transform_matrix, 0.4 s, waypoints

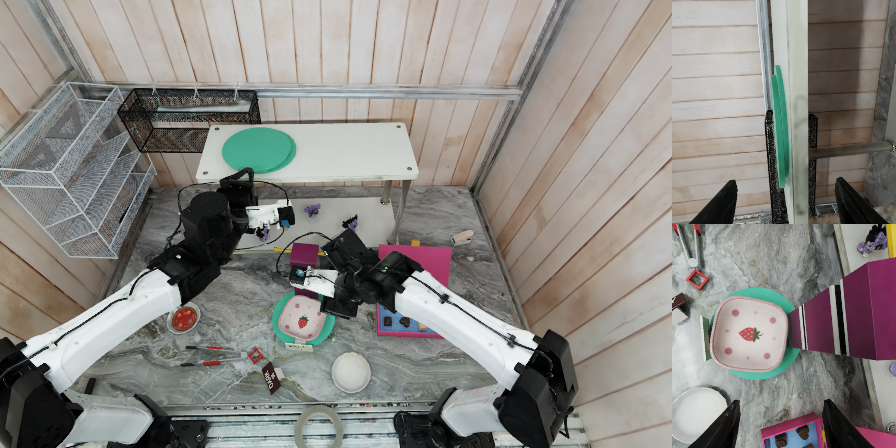R 244 -58 196, 33 40 -85, 94 -21 27, 59. L 413 106 357, 98 -18 -12, -11 4 -99, 69. Camera -118 -57 882, 63 -2 -78, -2 -100 1
right matrix: 0.073 0.940 0.333 0.244 0.891 -0.211 0.401 -0.058 0.447 0.267 -0.853 0.196; gripper: 0.059
left matrix: -0.185 -0.113 0.976 0.413 -0.983 0.035 -0.182 0.106 -0.014 -0.993 -0.117 0.357; gripper: 0.069

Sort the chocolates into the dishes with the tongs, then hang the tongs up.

right matrix: 0.075 0.977 0.201 0.204 0.738 -0.190 0.648 0.098 0.671 0.100 -0.735 0.155; gripper: 0.060
